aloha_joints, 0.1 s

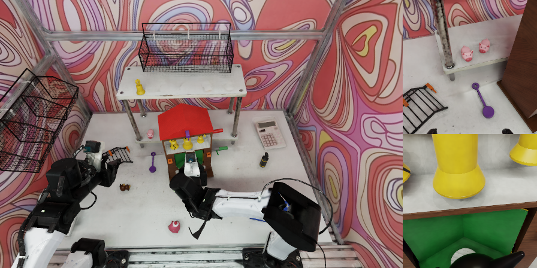R joints 63 91 46 13 54 27, 299 -23 166, 95 7 -31, 7 -100 -1, 40. L joints -6 37 40 -27 8 4, 264 246 258, 88 -24 -41, -27 -96 0, 44. Camera -123 -58 873, 63 -1 -78, -2 -100 -1
[-0.110, 0.651, 0.698, -0.479, 0.148, 0.076, 0.51, 1.107, 1.593, 0.808, 0.221, 0.938, 0.477, 0.47]

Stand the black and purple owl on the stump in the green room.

[-0.110, 0.651, 0.698, -0.479, 0.148, 0.076, 0.51, 1.040, 1.698, 0.835, 0.356, 0.850, 0.391, 0.34]
